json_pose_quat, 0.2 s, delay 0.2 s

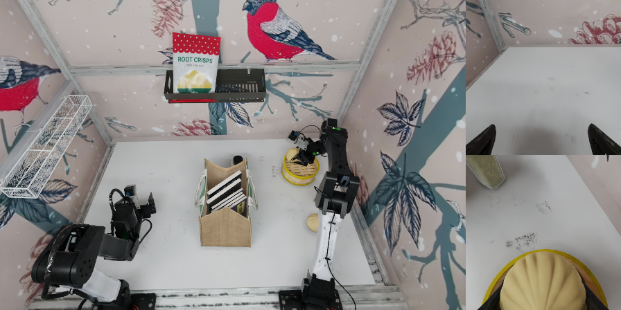R 540 -339 108, 33 56 -76, 89 -44 6, 62. L 363 318 88, 95 17 -28, 15 -99 -8, 93. Camera -121 -58 912, 64 -1 -77, -2 -100 -1
{"right": {"position": [0.540, -0.339, 0.108], "rotation": [0.158, -0.793, -0.502, -0.306], "gripper": 0.062}, "left": {"position": [0.363, 0.318, 0.088], "rotation": [0.077, -0.799, -0.038, -0.595], "gripper": 0.093}}

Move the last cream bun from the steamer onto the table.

{"right": {"position": [0.493, -0.313, 0.170], "rotation": [0.137, -0.810, -0.466, -0.329], "gripper": 0.057}}
